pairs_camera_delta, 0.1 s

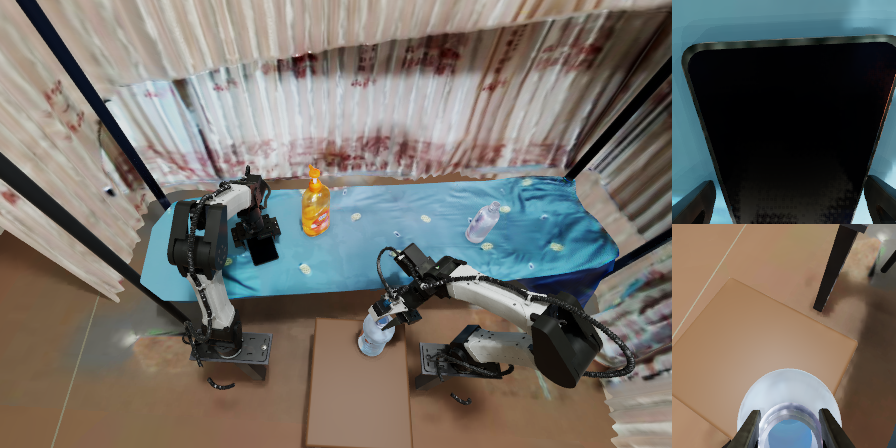R 118 253 849, -63 66 40, -47 -74 49, 36. L -243 58 1038, 0 58 82, 93 -29 21, 93. Camera 1385, 2 -55 -83

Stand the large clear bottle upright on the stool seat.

R: position x=+1 y=+0 z=-1 rotation rx=-0.1 ry=+0.3 rz=-0.2 grip=+35 | L: position x=+0 y=+0 z=+0 rotation rx=+0.0 ry=+0.1 rz=-0.1 grip=-41
